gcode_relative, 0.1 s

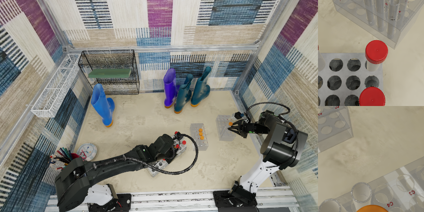R 351 -372 97, 43 67 -61, 85 -53 2, 20. L 213 -23 141, 44 -59 -68, -80 -59 -1, 20. Camera -107 58 887, 63 -1 -78, -3 -100 -1

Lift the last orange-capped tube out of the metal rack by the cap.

T1 G91 G1 X-1.0 Y0.0 Z0.7 A0.0 B0.0 C0.0 S31.2
T2 G91 G1 X0.6 Y1.3 Z10.3 A0.0 B0.0 C0.0 S16.7
